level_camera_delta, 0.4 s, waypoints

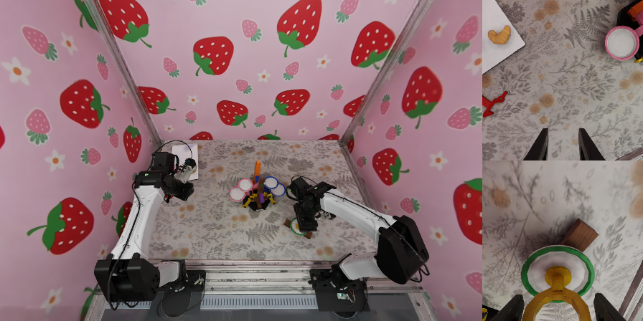R 249 807 315, 0 100 -1, 5 -1 -100, 66. L -217 681 403, 22 89 40, 90 -2 -44, 30. Camera 886, -1 78 63, 100 1 0

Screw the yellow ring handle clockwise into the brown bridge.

R501495500500499500501 L501500500501500500499
